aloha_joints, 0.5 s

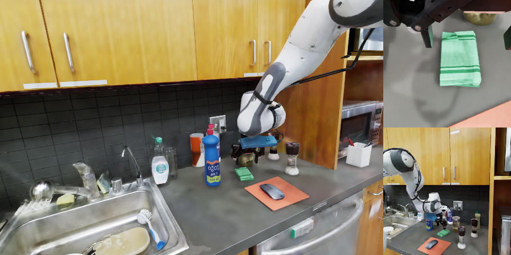R joints 22 26 -17 -121 3 159 25, 634 39 75, 23 -7 -97, -36 -93 -2, 87. Camera -21 575 441, 90 -38 -21, -40 -91 -8
[0.379, 0.451, -0.300, -2.110, 0.051, 2.776, 0.438, 1.00]

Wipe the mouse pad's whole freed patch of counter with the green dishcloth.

[0.423, 0.477, -0.344, -2.084, 0.007, 2.785, 0.510, 1.00]
